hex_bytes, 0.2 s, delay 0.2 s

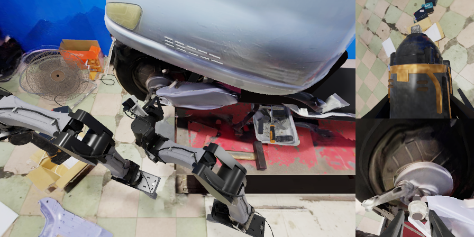R -100 566 417, 11 1 99, 72 -69 -8, 36. L -573 551 275, -50 85 16, 75 34 57, 65. Camera 812, 0 86 51, 100 0 0

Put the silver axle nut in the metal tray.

7FE80F8037DF8027FEFFF8027FF8017F98057FABCE
